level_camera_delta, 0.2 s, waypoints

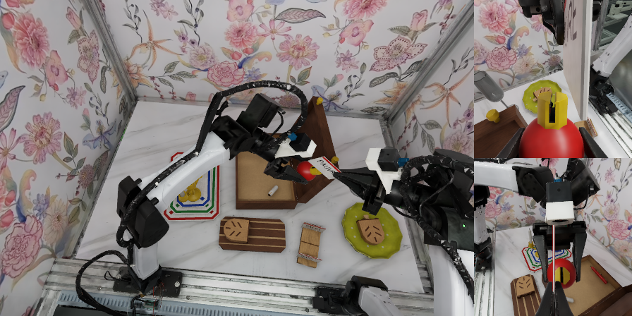R 229 496 280, -86 22 47, 46 -8 88, 1. L 178 562 327, 86 34 -39, -45 12 -88, 49. Camera 899, 1 84 54, 100 -2 0

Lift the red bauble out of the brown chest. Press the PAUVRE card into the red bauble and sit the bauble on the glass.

R501497512505505498499 L503494504503503495489
